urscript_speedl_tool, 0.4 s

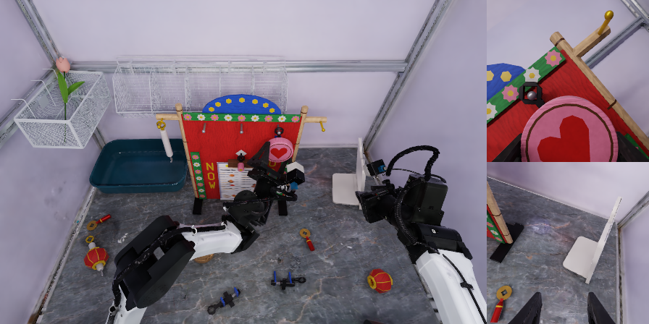R 344 570 402, -10 55 83, 94 -21 25, 39. L 101 500 481, 33 -39 86, 77 64 0, 77. Camera 817, 1 75 67, 100 -2 0

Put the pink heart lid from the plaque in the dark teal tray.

speedl(in_tool([0.000, 0.000, 0.000, 0.00, 0.00, 0.00]), a=5) # right
rq_move(142) # right
speedl(in_tool([0.014, 0.003, -0.022, 0.00, 0.01, 0.02]), a=5) # left
rq_move(72) # left
